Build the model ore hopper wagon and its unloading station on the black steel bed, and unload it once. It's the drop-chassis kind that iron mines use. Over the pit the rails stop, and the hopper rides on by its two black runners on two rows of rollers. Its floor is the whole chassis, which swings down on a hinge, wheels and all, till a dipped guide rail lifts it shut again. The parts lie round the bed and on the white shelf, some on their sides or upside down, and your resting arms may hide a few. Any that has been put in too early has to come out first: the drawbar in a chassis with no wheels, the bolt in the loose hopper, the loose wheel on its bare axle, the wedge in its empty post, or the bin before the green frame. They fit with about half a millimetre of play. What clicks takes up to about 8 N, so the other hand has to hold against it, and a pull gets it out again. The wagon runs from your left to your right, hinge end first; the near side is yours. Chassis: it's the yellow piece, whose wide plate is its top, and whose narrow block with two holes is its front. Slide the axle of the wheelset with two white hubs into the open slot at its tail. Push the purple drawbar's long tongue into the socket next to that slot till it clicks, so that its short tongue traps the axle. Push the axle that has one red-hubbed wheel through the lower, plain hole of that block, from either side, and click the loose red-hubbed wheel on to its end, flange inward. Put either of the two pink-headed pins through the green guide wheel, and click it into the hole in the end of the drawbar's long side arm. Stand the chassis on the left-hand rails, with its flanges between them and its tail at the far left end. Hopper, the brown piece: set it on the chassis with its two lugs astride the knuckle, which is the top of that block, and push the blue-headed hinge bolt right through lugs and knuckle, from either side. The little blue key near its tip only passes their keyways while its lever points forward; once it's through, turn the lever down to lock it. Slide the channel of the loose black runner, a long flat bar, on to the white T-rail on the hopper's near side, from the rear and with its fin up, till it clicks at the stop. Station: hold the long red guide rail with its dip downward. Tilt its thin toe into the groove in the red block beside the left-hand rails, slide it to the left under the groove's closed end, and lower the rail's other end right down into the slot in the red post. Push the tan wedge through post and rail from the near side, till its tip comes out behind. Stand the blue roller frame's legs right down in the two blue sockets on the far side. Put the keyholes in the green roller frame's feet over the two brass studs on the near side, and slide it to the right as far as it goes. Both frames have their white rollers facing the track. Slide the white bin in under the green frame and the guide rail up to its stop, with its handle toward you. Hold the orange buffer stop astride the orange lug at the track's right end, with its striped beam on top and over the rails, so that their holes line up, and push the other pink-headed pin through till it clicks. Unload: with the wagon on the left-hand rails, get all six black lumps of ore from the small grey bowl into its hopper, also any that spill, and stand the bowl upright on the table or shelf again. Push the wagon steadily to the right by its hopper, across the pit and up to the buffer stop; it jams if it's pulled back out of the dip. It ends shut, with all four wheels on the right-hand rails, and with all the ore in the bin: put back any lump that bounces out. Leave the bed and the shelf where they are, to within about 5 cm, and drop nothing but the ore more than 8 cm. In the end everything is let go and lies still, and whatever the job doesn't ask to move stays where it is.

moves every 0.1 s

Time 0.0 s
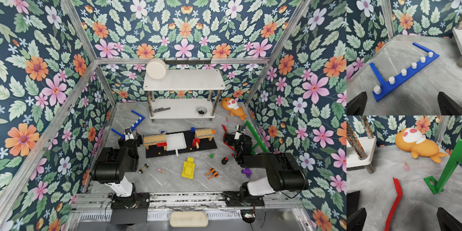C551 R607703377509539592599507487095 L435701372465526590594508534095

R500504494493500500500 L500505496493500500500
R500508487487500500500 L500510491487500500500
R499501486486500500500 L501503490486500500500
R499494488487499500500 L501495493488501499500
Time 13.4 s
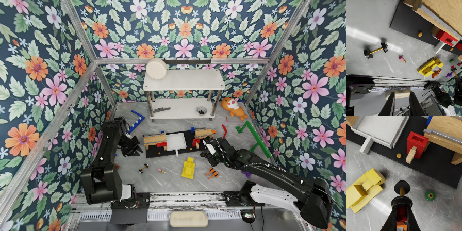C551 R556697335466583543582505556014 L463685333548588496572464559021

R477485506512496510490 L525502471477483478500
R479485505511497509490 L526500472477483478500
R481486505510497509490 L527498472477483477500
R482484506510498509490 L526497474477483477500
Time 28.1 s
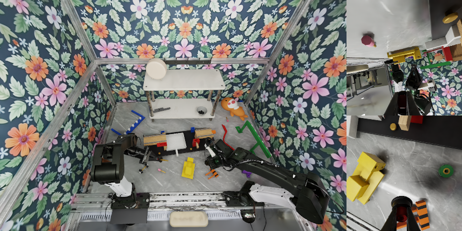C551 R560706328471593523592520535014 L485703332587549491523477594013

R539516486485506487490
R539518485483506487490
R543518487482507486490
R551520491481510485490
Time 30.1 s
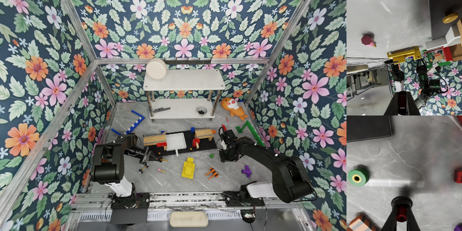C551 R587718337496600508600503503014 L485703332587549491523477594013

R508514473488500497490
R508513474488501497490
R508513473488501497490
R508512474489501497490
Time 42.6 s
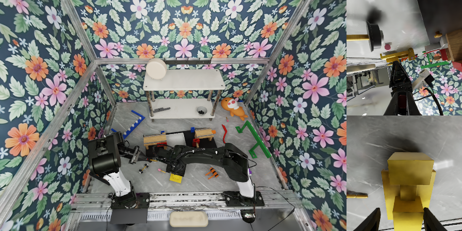C551 R510717316498600500597502475057 L470703332586550491524476594013

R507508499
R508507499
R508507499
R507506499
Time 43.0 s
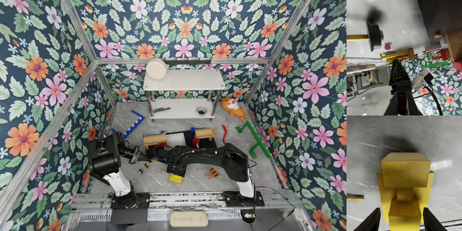C551 R512718316499600499597501475057 L470703332586550491524476594013

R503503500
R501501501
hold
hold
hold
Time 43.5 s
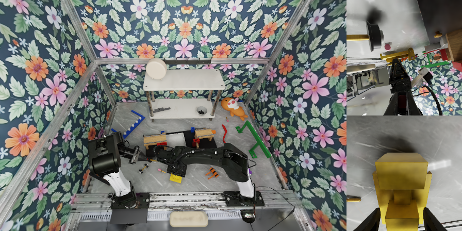C551 R512719316500600499597500475057 L470703332586550491524476594013

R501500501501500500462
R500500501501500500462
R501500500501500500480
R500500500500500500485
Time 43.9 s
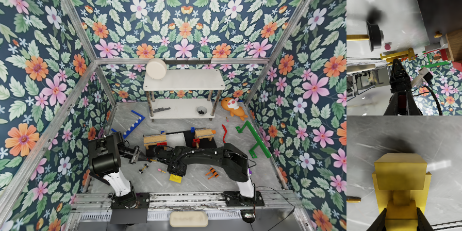C551 R512719316500600499597500475036 L470703332586550491524476594013

R500500500500500500485
R501500500500500500485
R511489503503500495490 L494497501503503504490
R522478506505500490490 L489494501506506508490
R528471507507500486490 L485492502508508511490
R528462516512500485490 L479488504512511515490
R520456524517499488490 L475487504514513517490
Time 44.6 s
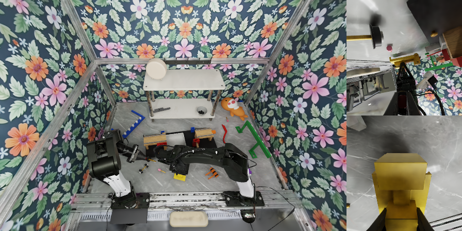C551 R518715319512599506596490475036 L467701333581557489532472591013

R515454530522498489490 L472486504515515519490
R514455533524498489490 L471487504516515519490
R515456534525498488490 L470487504516516520490
R515457535525498488490 L469486505517516520490
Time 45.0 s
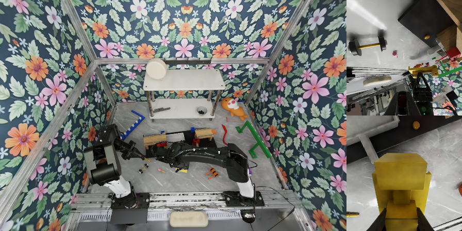C551 R520705327520594527596487476036 L461696334569571489547466581013

R515460535526499487490 L469485507517516520490
R515463535526498487490 L468485508518516521490
R513469533526498486490 L468485510519515521490
R511472533527498486490 L467485511519516521490
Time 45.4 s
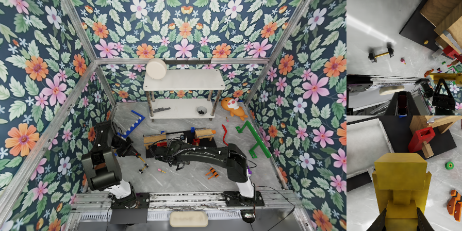C551 R523697336528583548595482474036 L454691336556583493563463568013

R508477532527497487490 L467484514520515521490
R505479531528496488490 L466483516521516522490
R503483530528496488490 L466482518522515522490
R502488529529495488490 L465480521524516522490
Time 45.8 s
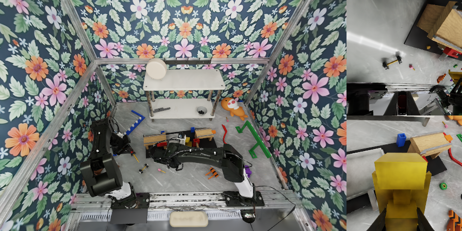C551 R524695344535567566594478473036 L448687337542591500577464553013

R500493528529495488490 L465479525525515522490
R499495527529495489490 L464478527526515523490
R491500527527496497490 L464476529526515523490
R486507526525498504490 L464474529527515524490
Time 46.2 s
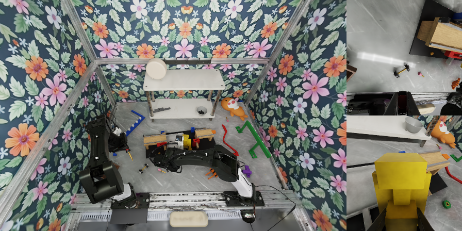C551 R524699350537548580593474473036 L442682340530595512588468536013

R487503520519499506490 L463472530527515524490
R491496515515500505490 L464471531528515524490
R495489510511500503490 L462469532528513525490
R499487509509500502490 L461467533528512526490
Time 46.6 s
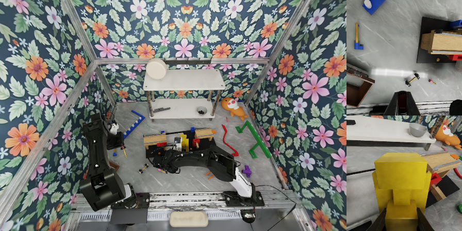C551 R521702352534542584594481471036 L436678343518595526595476520013

R500488508507500501490 L466468529523505524490
R501489507506500500490 L472471525519499521490
R501489505505500500490 L490479527511493514490
R501491504504500500490 L505485530505488507490
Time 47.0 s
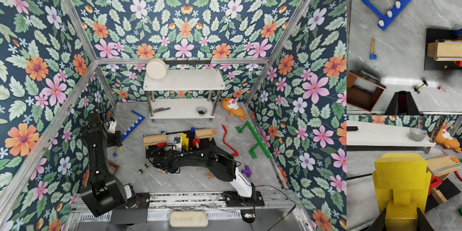C551 R521701353533539586594482471036 L434675345509594532597485517013

R501493503 L516491532501484501490
R501495502 L517495532498480497490
R500496500 L517498529496477495490
R500497500 L520499527495477495490
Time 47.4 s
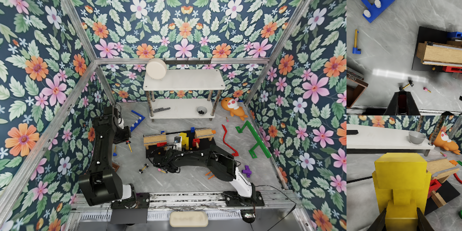C551 R521700354534537587594483471036 L444677350512597522593481531013

R500498499 L522499527495477494490
R500498499 L523500526495477493490
R499497499 L524501526495477492490
R500498499 L527502526495478491490
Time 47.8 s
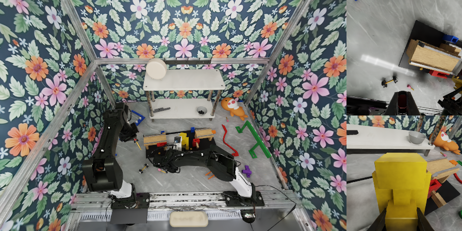C551 R521700354534537587594483471036 L453680354517598512584479550013

R500498499 L531503526494479490490
R500498499 L532503527494479489490
R500498499 L533504527494479489490
L534504526494479488490
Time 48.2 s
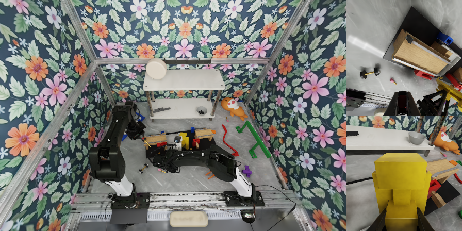C551 R521699354533537587594484471036 L463684357526596502571479567013

L536504525494479488490
L537504526493479487490
L538504527493480487490
L538505529494480487490
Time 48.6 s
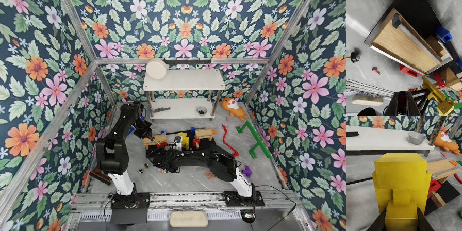C551 R521699354533537587594484471036 L474687360538592494555483581013

L539505528494480487490
L540505528494480486490
L539503529495481486490
L536501529497483486490
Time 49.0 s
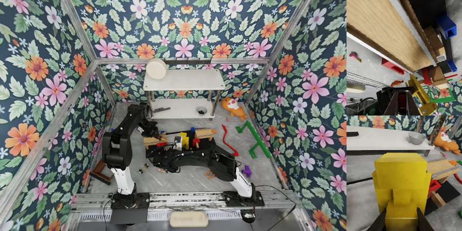C551 R521699354533537587594484471036 L484691363549586489539489592013

L531498528499486488490
L526497526501489490490
L522496521502493492490
L519495517504496493490
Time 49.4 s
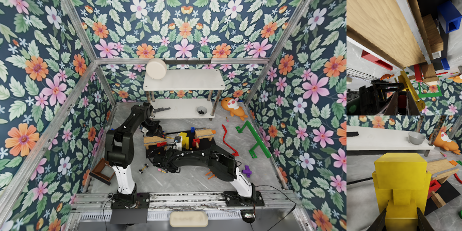C551 R521699354533537587594484471036 L491692365557582490529492595013

L517494514505498494490
L515494513505499495490
L514495511505500496490
L514496510505500496490
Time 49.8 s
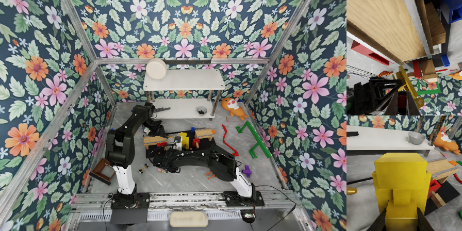C551 R521699354534537587594483471036 L494691365559580489529492595013

L513496510505500496490
L510496511505500496490
L507497512505500497490
L505497512505499497490
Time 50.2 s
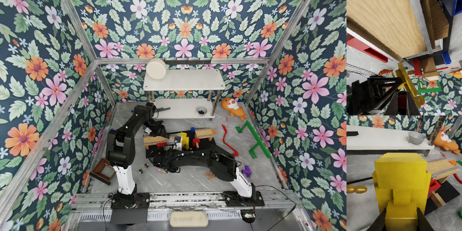C551 R521699354534537587594483471036 L496691364560579489529491595013

L505498512505499498490
L505498512505499498490
L505498512505499498490
L504498511505500498490
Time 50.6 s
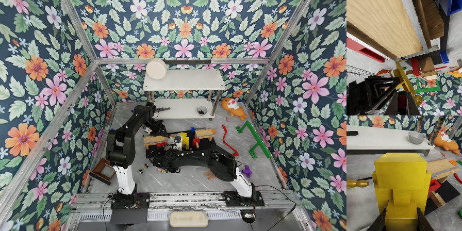C551 R521699354534537587594483471036 L496691366561578491529489595013

L503498508504500499490
L502499505
L501499503
L501499502
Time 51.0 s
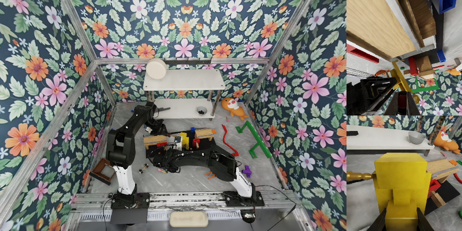C551 R521699354534537587594483471036 L497691367562578493528486595013

hold
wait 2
L499498502499499498490
L499498502498498497490
L499498502498498497490
